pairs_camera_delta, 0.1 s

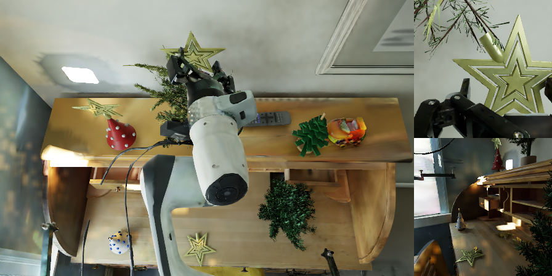R -21 -181 701, -14 -77 62, -86 -21 -46, 83. Camera 1413, -4 -42 -91

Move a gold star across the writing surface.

position x=+0 y=-3 z=-10 rotation rx=+0.7 ry=+0.0 rz=+0.1
